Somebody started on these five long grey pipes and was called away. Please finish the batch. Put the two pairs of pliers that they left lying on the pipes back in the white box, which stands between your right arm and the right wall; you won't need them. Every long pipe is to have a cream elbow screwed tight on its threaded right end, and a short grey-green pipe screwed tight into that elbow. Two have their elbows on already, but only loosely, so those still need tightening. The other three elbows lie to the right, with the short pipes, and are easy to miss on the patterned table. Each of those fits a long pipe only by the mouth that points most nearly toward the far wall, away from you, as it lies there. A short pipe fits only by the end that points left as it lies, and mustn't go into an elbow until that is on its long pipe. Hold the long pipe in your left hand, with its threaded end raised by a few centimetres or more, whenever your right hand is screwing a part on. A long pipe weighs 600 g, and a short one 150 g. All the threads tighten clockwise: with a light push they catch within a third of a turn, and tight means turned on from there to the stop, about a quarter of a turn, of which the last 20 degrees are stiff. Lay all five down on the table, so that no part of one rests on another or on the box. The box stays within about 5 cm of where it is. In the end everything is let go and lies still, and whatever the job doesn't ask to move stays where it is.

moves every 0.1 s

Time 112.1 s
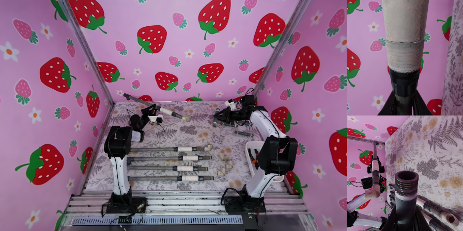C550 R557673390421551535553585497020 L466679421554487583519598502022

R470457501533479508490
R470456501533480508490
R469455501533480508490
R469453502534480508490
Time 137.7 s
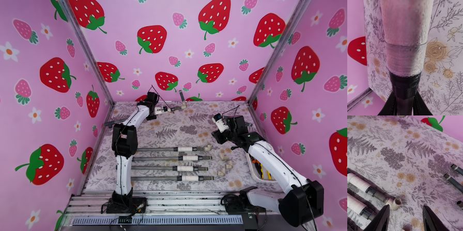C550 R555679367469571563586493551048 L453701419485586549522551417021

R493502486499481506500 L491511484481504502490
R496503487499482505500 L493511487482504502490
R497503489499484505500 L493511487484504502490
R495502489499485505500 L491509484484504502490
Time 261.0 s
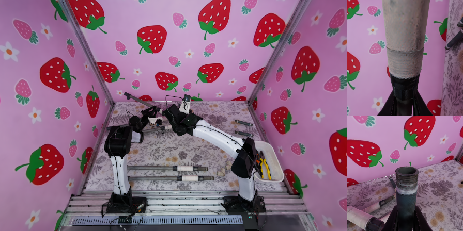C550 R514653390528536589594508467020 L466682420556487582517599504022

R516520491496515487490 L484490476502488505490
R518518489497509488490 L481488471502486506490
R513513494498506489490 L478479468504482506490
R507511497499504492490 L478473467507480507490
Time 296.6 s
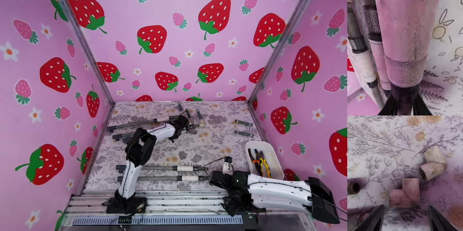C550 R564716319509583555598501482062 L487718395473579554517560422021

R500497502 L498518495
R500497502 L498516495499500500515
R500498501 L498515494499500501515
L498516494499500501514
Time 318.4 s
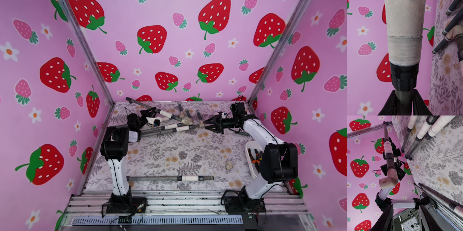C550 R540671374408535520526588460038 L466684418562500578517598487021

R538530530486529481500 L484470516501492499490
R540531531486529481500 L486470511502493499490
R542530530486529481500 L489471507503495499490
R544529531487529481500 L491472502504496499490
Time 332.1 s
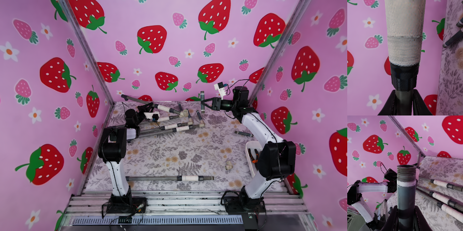C550 R533642392405511530529568567020 L462676422557498582518598490021

R458471494533476504490
R458473494532476504490
R460476494531477504490
R471481494525481503490
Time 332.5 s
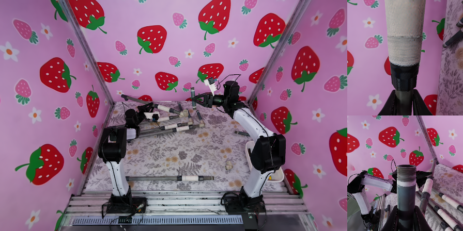C550 R520636392401504514515551585020 L462676422557498582518598490021

R475486493523483503490
R478489493521485503490
R478492494519485503490
R478494494517486503490
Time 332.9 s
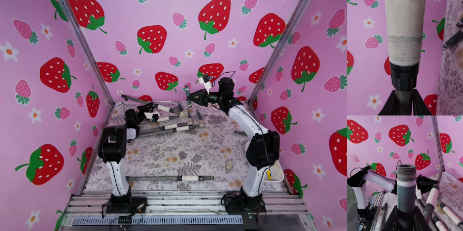C550 R515633391400502506507539592020 L462676422557498582518598490021

R485497495513488503490
R490501495513489503490
R493503496513489503490
R492505495514488503490
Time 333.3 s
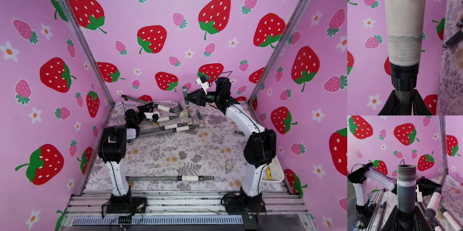C550 R511633391400501500501532595020 L462676422557498582518598490021

R491506495515488502490
R491506494515487502490
R491506493514487503490
R493506494510489503490
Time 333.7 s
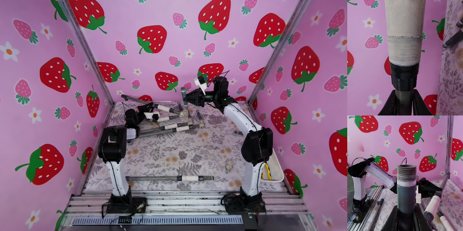C550 R509634390400501495495523597020 L462676422557498582518598490021

R495506494507491502490
R496505496506492502490
R497504496506493502490
R497504496505493502490
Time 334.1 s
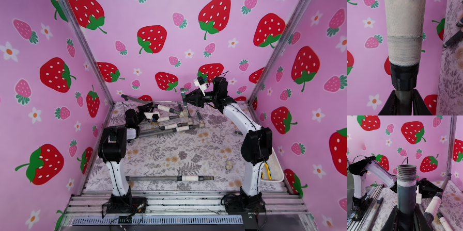C550 R509635390400501493494520598020 L462676422557498582518598490021

R497504496504493502490
R497503497503494502490
R498500497503496501490
R499497498503497501490
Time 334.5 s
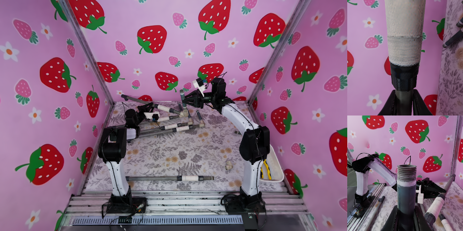C550 R508636390401500488488518598020 L462676422557498582518598490021

R500495498
hold
R500503501
R500503501
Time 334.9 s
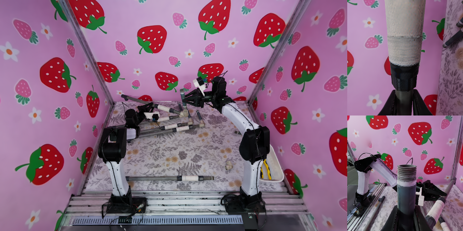C550 R508635389401499486487515598020 L462676422557498582518598490021

R500503501
R500503501
R500503501
R500503501
R500502501
R500502501
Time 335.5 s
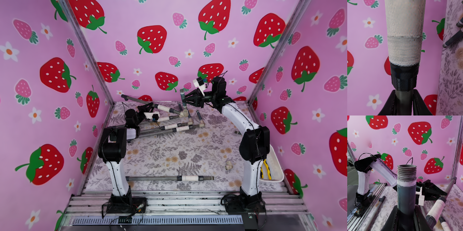C550 R508635389401500486487516598020 L462676422557498582518598490021

R500502501
R500502501
R500502501
R500509501
R500516500500501501490
R501518499
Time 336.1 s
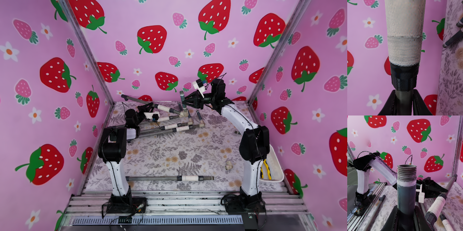C550 R508640389401500487487518597020 L462676422557498582518598490021

R502513498
R504505497504500502490 L501498500
R505506496503500502490 L503496500
R504503496 L503495500
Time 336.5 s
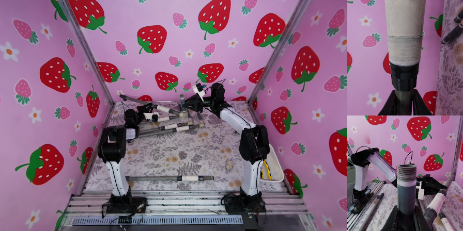C550 R508644389401499487487515598020 L460677422556500583515598490021

R503501497 L503494500501501497490
R503498498499504500490 L503494500500501496490
R503499498499508499490 L503494500501501496490
R503499498500513498490 L502494500501501497490
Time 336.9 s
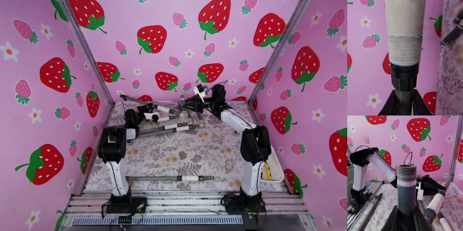C550 R509644388401498490490513599020 L461677422556500583515598490021

R502500500500517498490 L501494500501500497490
R501502502501522497490 L499495501
R500504504501526497490 L497496501
R501505506501529497490 L497497502
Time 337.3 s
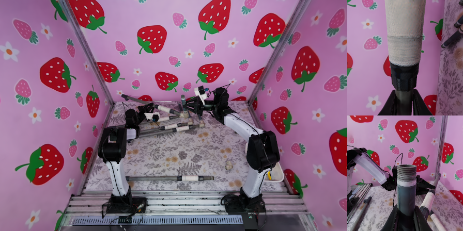C550 R509642387400500506506509599020 L462677421558499582517598489021

R501506507501530497490 L497498502
R501506508501530497490 L498498502
R502507508501530496490 L498499502
R502508508501530496490 L498499502
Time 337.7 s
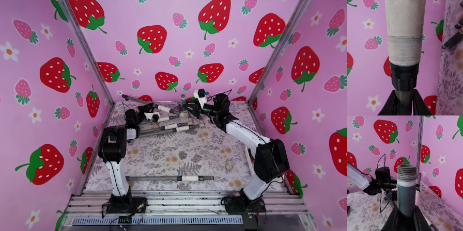C550 R509641387407501537537503593020 L462676421558498582518598489021

R502509507501530496490 L498499502
R503510507501531496490 L499499501
R504510507501531497490
R505510506500531497490
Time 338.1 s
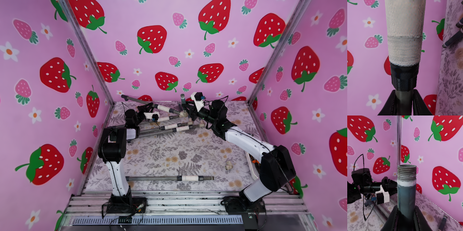C550 R509641388422500562562497578020 L462676422557498582519598489021

R505509505500530497490
R506509504500530497490
R506509503501530497490
R507508502501530497490
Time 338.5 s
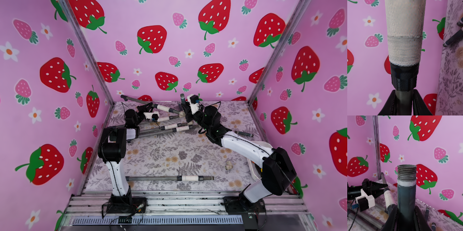C550 R509641389440500580580493560020 L461676422556498583519598490021

R507508501501530498490
R507507502502529498490
R507508503502530498490 L500502501
R507507503503530498490 L500503501
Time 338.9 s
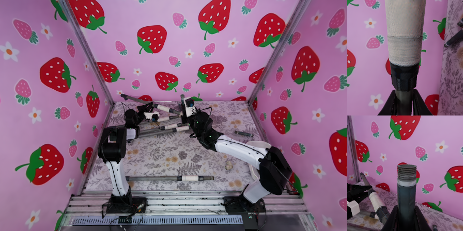C550 R510642388468498595594488532020 L462675422557497582518598492021

R506505503503530498490 L500503501
R506503503503530498490 L500503501
R506502502503530498490 L500503501
R506502501503530498490 L500502500
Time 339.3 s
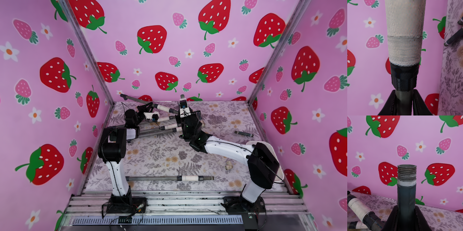C550 R510643389496495600599484503020 L461676422556497583517598491021

R506502500504529498490
R506502499504529498490
R506502498504529498490
R505502498503521499490 L494499487499495500490
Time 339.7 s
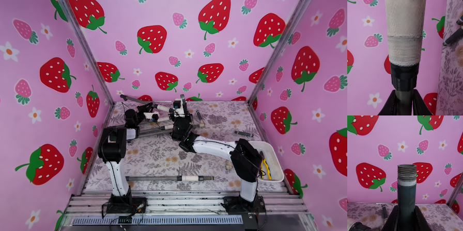C550 R510643390523489597595481475020 L461676422556499583518598490021

R505502497501513500490 L486499474498488501490
R504502496500506500490 L483498467498485501490
R503498497500504502490 L480490461499482502490
R503497499501502502490 L479485460501480504490
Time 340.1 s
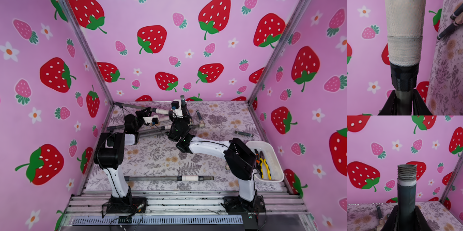C550 R510644389529489595593479469020 L457679413544504590518597487021

R502498499 L481487463501481504490
L483489461500481504490
L485491459499480503490
L487493461499482503490
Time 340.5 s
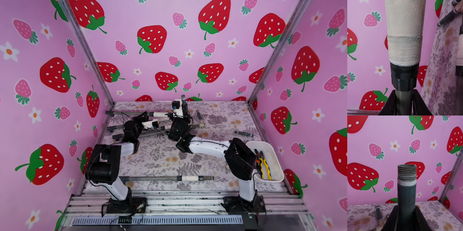C550 R511643389530488595593481468020 L453677402528507596517598487021

L488492463500482503490
R498501501 L490492467500484503490
R498501501 L492493469501485502490
R498501501 L493493473501487502490
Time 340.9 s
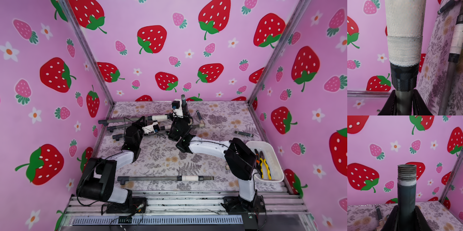C550 R511643389529488595593481469021 L451675391511511599517598487021

L495494478501489502490
R500502500 L497495484502493502490
R500498501 L498495489503496502490
R500496501 L499496493503498502490
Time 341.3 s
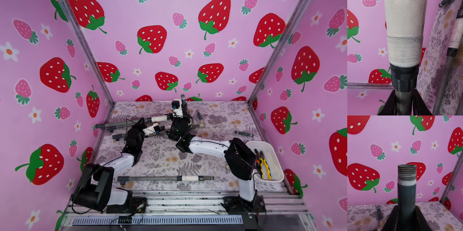C550 R511643389529488595593480469021 L450675388504512599518598487021

R499493501 L499496494503499502490
R500491501 L500496494503500502490
R500490501 L500496494503500502490
R501489501 L501497495503501503490
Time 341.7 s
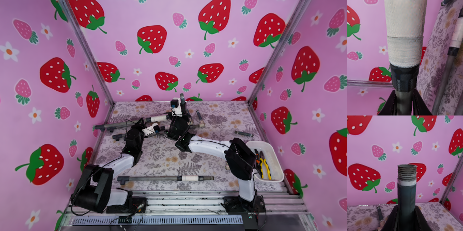C550 R509641389528489595593479470021 L449674387502512599519597488021

R502491501 L502498497502501503490
R504492501 L503498499502502503490
R505492501501502502490 L504498499502502503490
R505493501501502502490 L504498500502502503490
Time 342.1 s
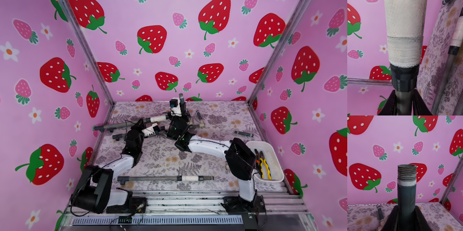C550 R509641390528489595593479470021 L449674386501511599520597489021

R506492501501502503490 L503498500502502503490
R506492500501502503490 L503498500502502503490
R505492500501502502490 L503498500501502503490
R504492500 L503499500501502502490
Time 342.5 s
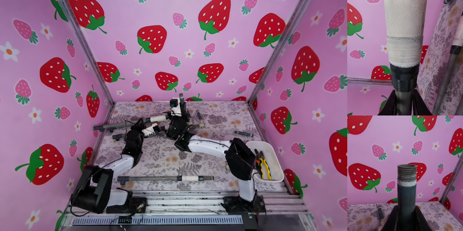C550 R509641389529490595593479469021 L449673386501510600518598490021

R503493500 L503500500
R503494500 L503501500
R503495501 L503502500
R502495501 L503503500
R502495501 L503503500
R502495501 L503503500
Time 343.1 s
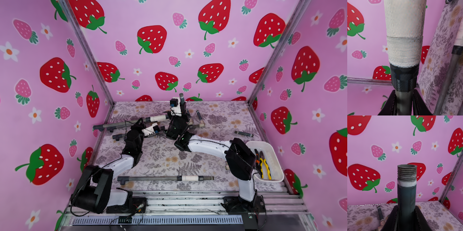C550 R509640389530490595593480469021 L449673386501508600518598492021

R502496501 L503503500
R502496501 L503503500
R502497501 L503504500
R502497501 L503504500
R502497500 L503504500
R502497500 L503504500
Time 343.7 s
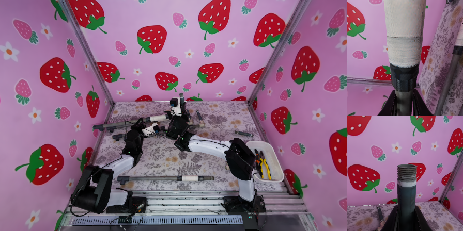C550 R509640389530489595593480469021 L449672386501508600518598492021

R502498500 L503504500
R502498500 L502504500
R502498500 L502504500
R502498500 L502504500
R502498500 L502504500
R502498500 L502504500
R501498500 L502504500
R501498500 L501504500
R501498500 L501504500
L501503500
L501503500
L501503500
L501503500
L501503500
L501503500
L500503500
L500503500
L500503500
L500503500
L500502500
R500499500501499501522 L500502500
R500498500501499501522 L500502500
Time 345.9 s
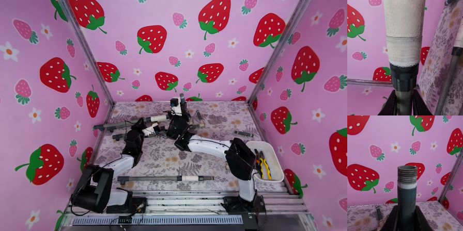C550 R511639390532489594592481467031 L451674386504510599514598490021

R500499500501499501519 L500502500
R491506496499498498500 L490491502502495494490
R481515495497496495500 L481475505508489490490
R482518496496496494500 L480468506511488488490
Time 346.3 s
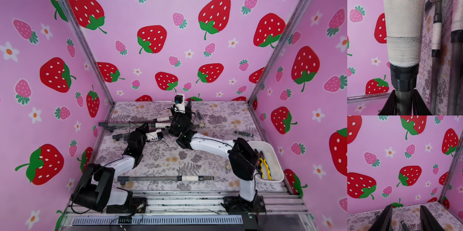C550 R513635389533487594593487466041 L455682385512520597505598479021

R487518500496498494500 L481467506511488488490
R493518503495492495526 L483468506511489489490
R495517504494485496526 L486470505510491490490
R497515503494478498514 L491474504509494492490
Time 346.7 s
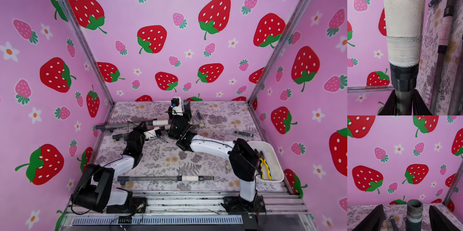C550 R509639389525489596594481473066 L451679385506517598511598483021

R501503500495476502500 L496478503507497494490
R504495500496475505500 L500483503506499497490
R501497500496474506500 L502488502505501499490
R498503500495473504500 L503492501503501500490
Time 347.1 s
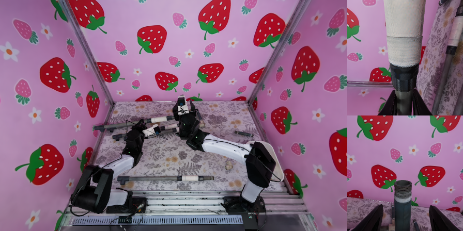C550 R510638390499494600598483500066 L450675386503512599517598488021

R496507500494472503500 L503495500
R496506498494472503500 L503495500
R496503497495472503500 L502495501
R496501495495472504500 L502495501
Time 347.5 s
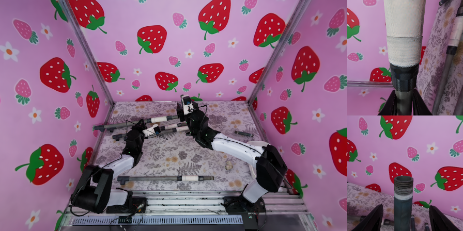C550 R510640391473499596595485527066 L450675386503512599517598488021

R495501494495472504500 L501496501
R495502493495472504500 L501496500
R495502493495471503500 L500497500
R496502492495471503500 L500497500
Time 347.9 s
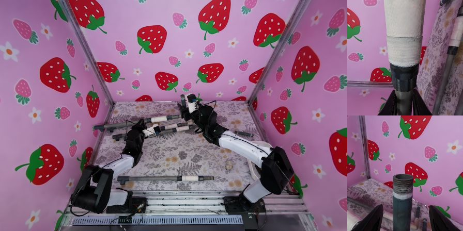C550 R509641391449503586585489551066 L450674386503511599516598488021

R496501491495471503500 L500497500
R496499489496471504500 L500497500
R495496489496471504500 L500497500
R495494490496471504500 L500497500
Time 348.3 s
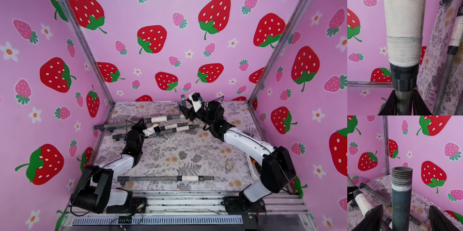C550 R510643390428506569569495572066 L450674386503511599516598488021

R494494492496471504500 L500497500
R494497493497479503500 L500497500
R495501494497487502500 L500497500
R496501495498493501500 L500497500
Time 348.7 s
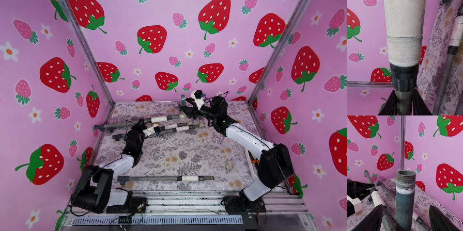C550 R509642389416506553553499585066 L450674386503511599516598488021

R499499498499497501500 L500497500
R500498501 L500497500
R501498503 L500497500
R501498504 L500497500
